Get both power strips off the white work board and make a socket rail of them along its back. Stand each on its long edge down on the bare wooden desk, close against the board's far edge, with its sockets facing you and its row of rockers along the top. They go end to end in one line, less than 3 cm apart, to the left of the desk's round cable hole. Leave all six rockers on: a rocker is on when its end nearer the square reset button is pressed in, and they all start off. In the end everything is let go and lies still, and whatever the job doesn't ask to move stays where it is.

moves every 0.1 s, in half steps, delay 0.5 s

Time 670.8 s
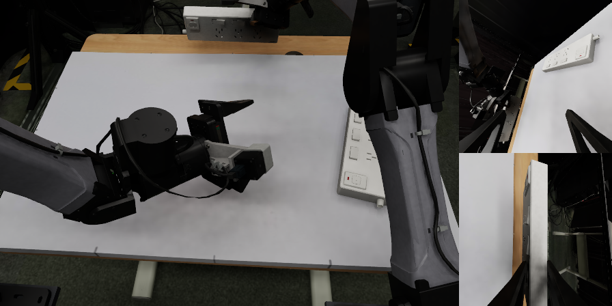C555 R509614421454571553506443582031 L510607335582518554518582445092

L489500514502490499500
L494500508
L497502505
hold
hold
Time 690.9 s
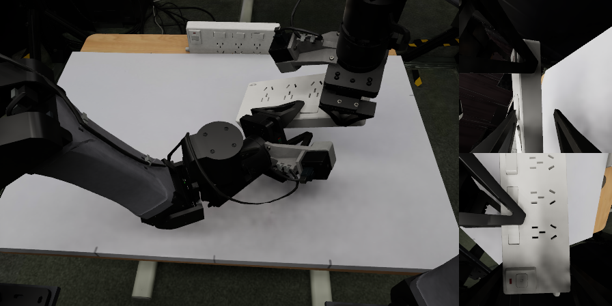C555 R542598340511598518534480592088 L528607340575505566528587461056

L489478493
L494476493
L499478496
L501488498
hold
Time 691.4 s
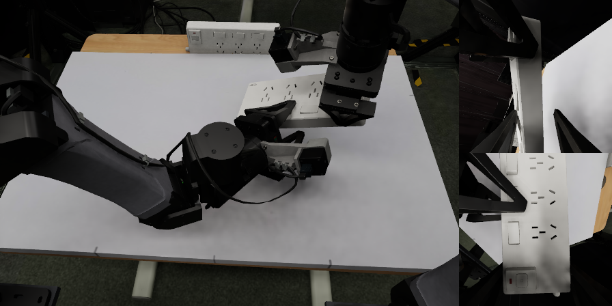C555 R542598340511598518534480592088 L526609341572508569528588461056

hold
hold
L500500500500500500460
L500500500500500500460
L500500500500500500463
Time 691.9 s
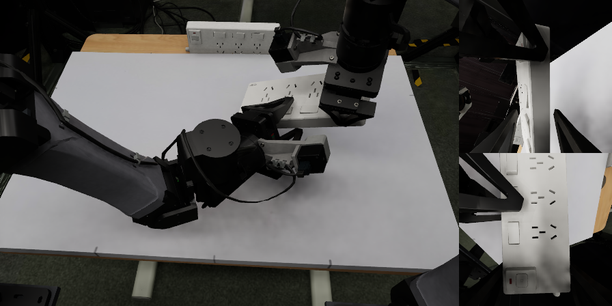C555 R542598340511598518534480592088 L525606341572507569529588461056

L500496500501500498466
L500496500501500498466
L500496500501500498466
hold
hold
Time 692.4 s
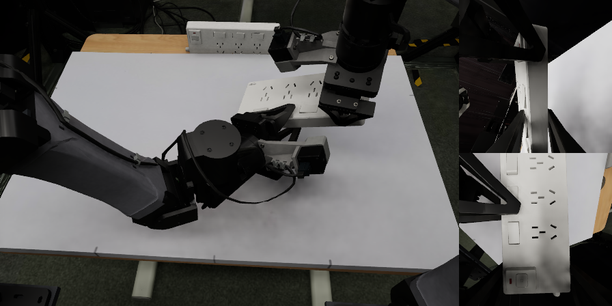C555 R542598341510598518534479592088 L525606341571507570529588461035

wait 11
L502496501500500500522
L502496499500500500522
L502498499500500500519
L502506499
L500508500
L501510502
L486518508495490510500
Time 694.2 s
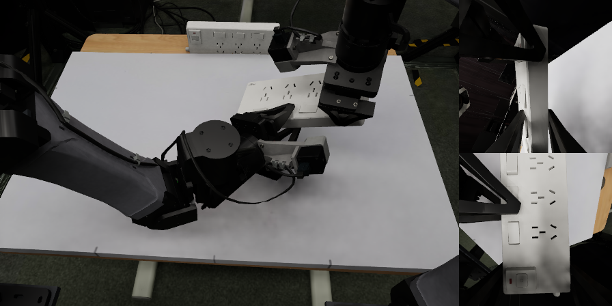C555 R542598341510598518534480592088 L525605341572506570530587462055

L471528515491480513500
L460536518488472516500
L450538521484468517500
L451532519486472517500
L455528516488476514500
L467524510489484512500
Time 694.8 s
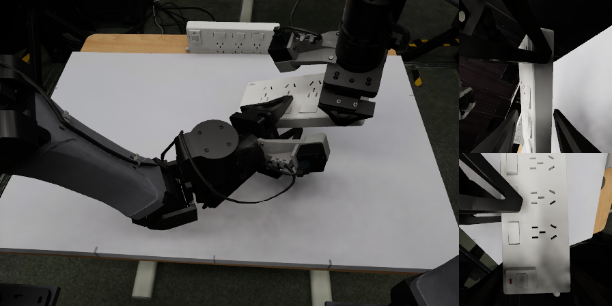C555 R542598341510598518534480592088 L524605341569506572531588463056

L476522505492490509500
L484518503493494506500
L485514500493496506500
L487512500495496506500
L489512499495498506500
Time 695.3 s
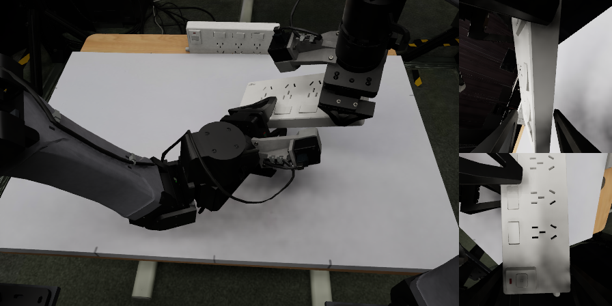C555 R542598341510598518534480592088 L518609345557514581531588463056

L492508500
L496504499
hold
hold
hold
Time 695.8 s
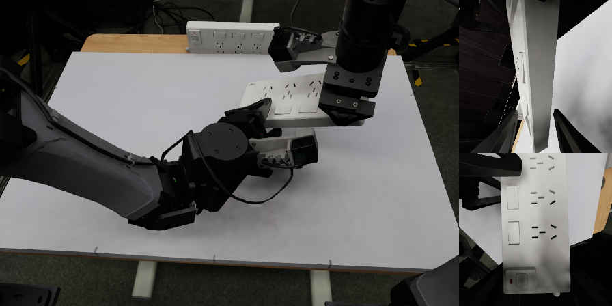C555 R542598341510598518534480592088 L517610345555516582530588462056

hold
L500500500500500500460
L500500500500500500460
L500500500500500500464
L501498502499500498467
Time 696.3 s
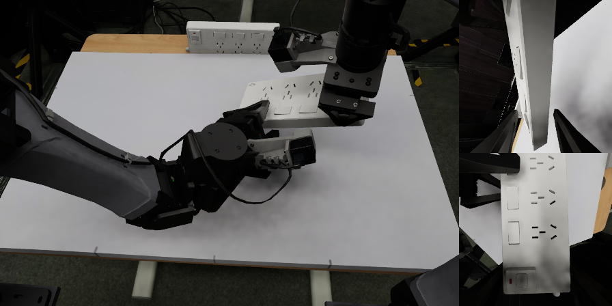C555 R542598340510598518534480592088 L516611345555518582529588461056

L501498502499500498467
L501498502499500498467
hold
hold
hold
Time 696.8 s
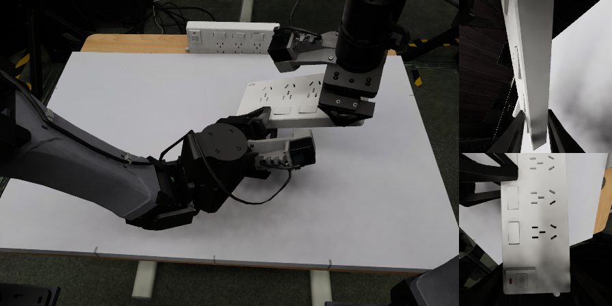C555 R542598340510598518534480592088 L516611345554518582529588461034

hold
R502500499499500498514
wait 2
L504490499
L506482500505500494490
L506482500505500494490
R500492500 L505482503505500494490
R499484498 L505484503505500494490
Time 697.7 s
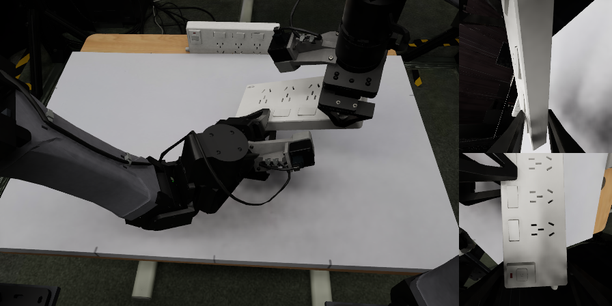C555 R542598340510598518534480592091 L516613344554521582527588460034

R497468497 L505482503505500494490
R496454493 L505484503505500494490
R493438490 L504486501
R492430486 L502492501
R490438482497502503500 L474490504500500500470
R491454478492504502500 L448486507499498496472
R478474482495508512500 L397478512494492487472
R461482489503510522500 L362464527492484473472
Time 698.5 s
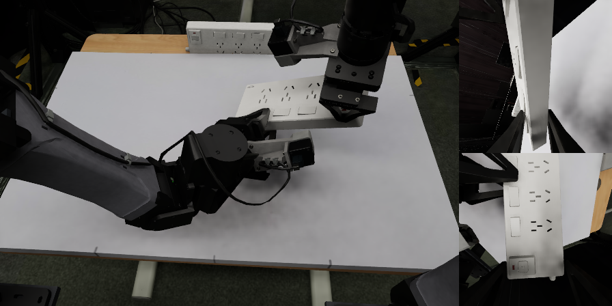C555 R542592341510597520533477592091 L516612345554519582529587461031

R449496499509512531500 L352460543486472452490
R439500506516514539500 L362462548480464435490
R435508511520516544500 L391472546477460425490
R429510519522516546500 L406482543474456422490
R425514527525516547500 L422486547472454421490
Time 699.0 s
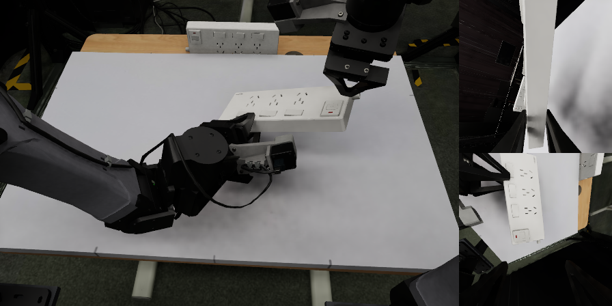C555 R540581340508596525536474590091 L503612345551522583528587460029

R422516532527514548500 L425490550472450421490
R421516536530514550500 L430496552471448423490
R420510541532516551500 L435502555468446428490
R417508544533514553500 L446502558466446429490
R416506546533514553500 L451498561466446429490
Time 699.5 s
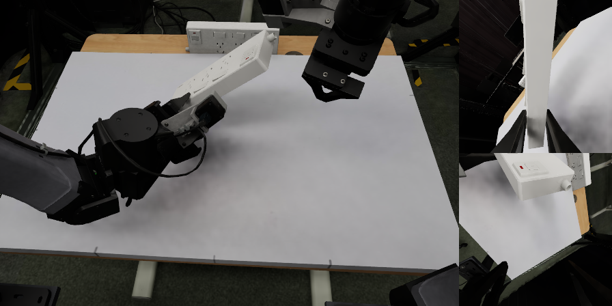C555 R532584341494594534548472583091 L481608355536517592567564462029

R416506546535514552500 L451500561467446431490
R414502547535514554500 L450506561464446436490
R414500549535514554500 L450510561463446438490
R413496551538514555500 L449514559461444439490
R414494553540516555500 L451522561459446441490
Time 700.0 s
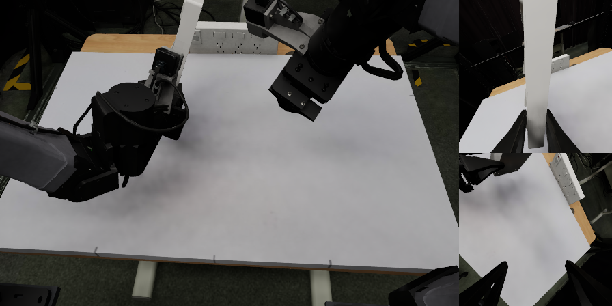C555 R522592344480585548561473574091 L472605366517521596596520479029

R414494553539516553500 L453536560455448442490
R415494557539518553500 L455554559450452446490
R416502561538518551500 L455566558446454447490
R418510560536520550500 L455568558445456448490
R417508558538520549500 L455566558444456446490
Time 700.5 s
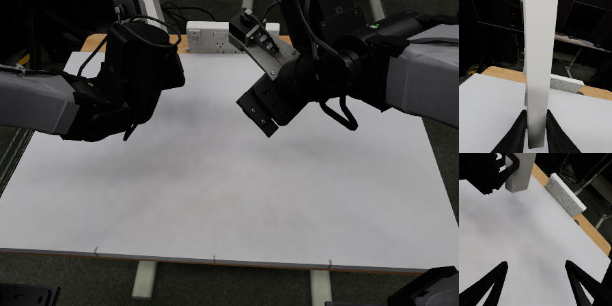C555 R509601349466571562573478565091 L466597381500531595595471510029

R415500559538520549500 L453566558446456445490
R417494556538518549500 L452570556444456446490
R418490554535518548500 L450578557443456444490
R419488551532516545500 L450584557441456445490
R423476548529514539500 L452594550443460450490
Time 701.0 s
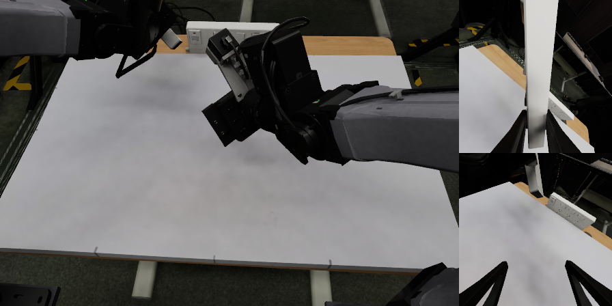C555 R495610356459553574582485556091 L460595399493550586567439541029

R425462550527510536500 L458604542444464454490
R441456541524508530500 L470612517451476469490
R455466530518506524500 L479612500457484482490
R472476519512504517500 L487596477463492495490
R479482513508502514500 L492572473470496499490
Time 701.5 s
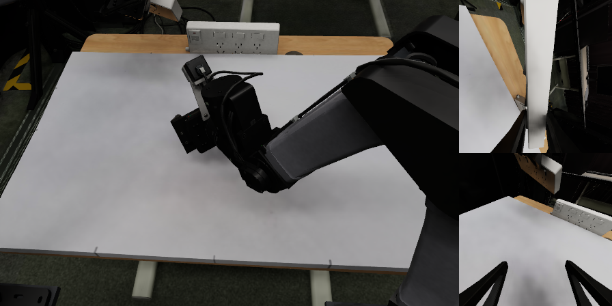C555 R480620362458537583588492548091 L453596420497567575524428565029

R485484511508502512500 L489552472476498503490
R484486509508502512500 L487544477478498504490
R484488509507500510500 L485544477479498506490
R483488507505500511500 L485544477479498506490
R487490506505500509500 L485548477479498506490
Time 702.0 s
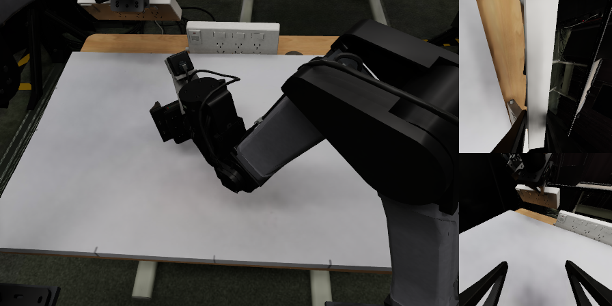C555 R474616367458527587590496544091 L450607426502576565505435576029

R490490503504500507500 L485546477481498506490
R494492502 L486532481487498504490
L490512488492498502490
L494502493
L498500494
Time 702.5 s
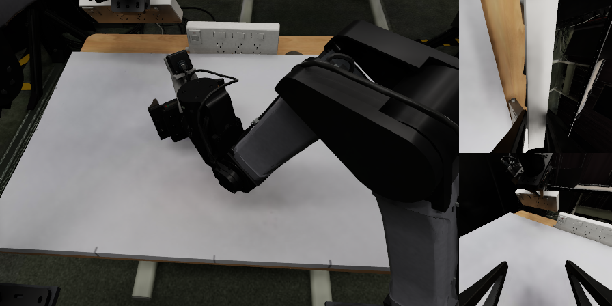C555 R472615368458524588590498544091 L450608426502578563505437578029

hold
hold
hold
hold
hold
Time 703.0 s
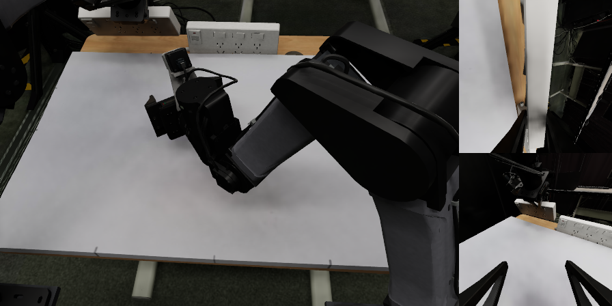C555 R472614368458522588590499543091 L449612423500582558505443582029

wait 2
L501502489499498502490
L503508476495494506490
L504512465494492508490
L501506462495488512490
L503500476497490511490
L505492494500494508490
L500496508502496506490
L496506514502496506490
L495528512498496507490
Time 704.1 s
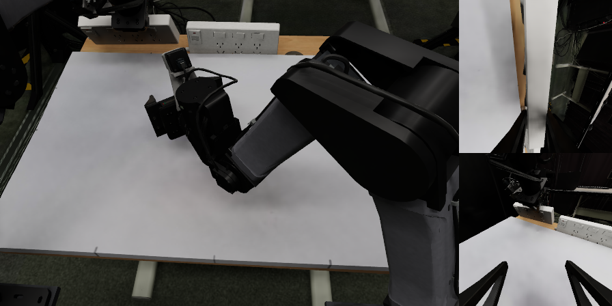C555 R472614368458522588590499543091 L448619420496585553504447585029

L495536504494498508490
L496536501494498508490
L496528501494498508490
L497522503495498506490
L497520503497498505490
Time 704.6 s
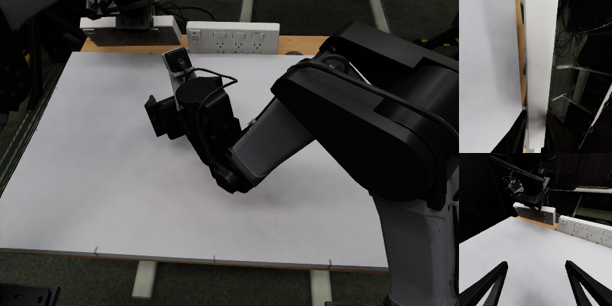C555 R472614368458522588590499543091 L450617420496584554503446584029

L495524497495498506490
L495530497496498507490
L495528497496498507490
L495528497495498506490
L495528497495498506490
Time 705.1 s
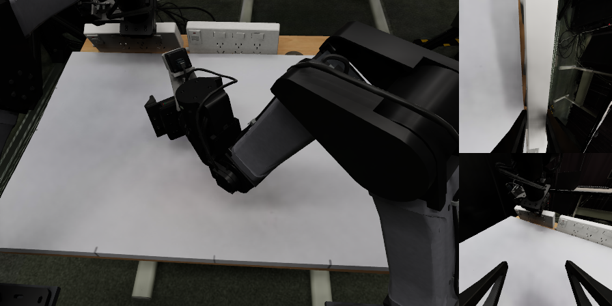C555 R472614368458522588590499543091 L450621421495586552503449586029

L493526498496498507490
L493526498498498507490
L493526498498498507490
L495522497497498505490
L496518499
L498512501
L500508500
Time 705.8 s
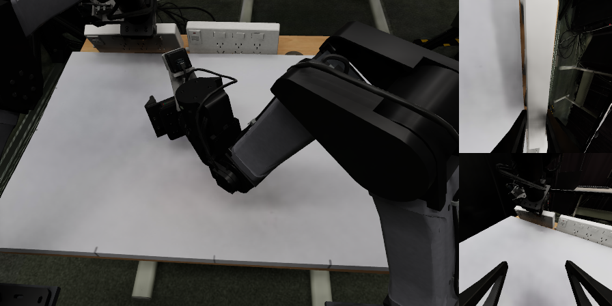C555 R472614368458522588590499543091 L450622421495586551503449586029

L502506499
L502504499
L502504499
L502504499
L502504499
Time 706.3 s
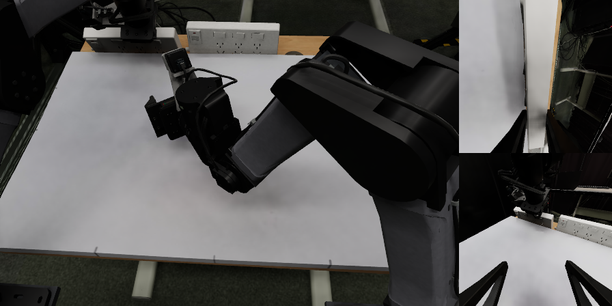C555 R472614368458522588590499543091 L449624421492586550503450586029

L502504499
L502504499
L502504499
L502504499
L502504499
L504502499500502500514
L502504499
hold
L499502496498500501491
L500502494496502501490
L500502494496502501494
L498500494
L501500496
